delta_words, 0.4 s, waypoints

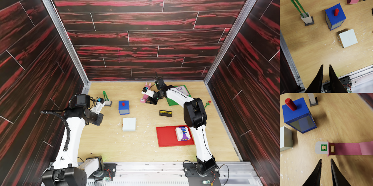R 49 815 587, -65 75 14, 31 10 95, 24. L -251 692 368, 15 91 38, 93 -1 -36, 17. Camera 883, -1 77 64, 100 1 0

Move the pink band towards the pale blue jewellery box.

R left 21 down 28 away 13 tipaway 3 cw 2 tipleft 6 close 1 L right 0 open 1
